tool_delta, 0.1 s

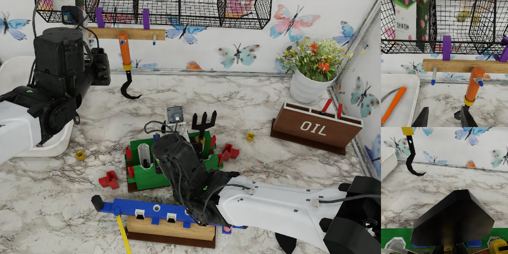R -8 558 381, -19 41 89, 98 0 21, 12. L -188 420 500, -2 30 95, 100 -1 2, 38. Camera 698, 5 80 60, 100 -6 0

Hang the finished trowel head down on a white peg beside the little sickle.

R498501493499497501488 L500500500
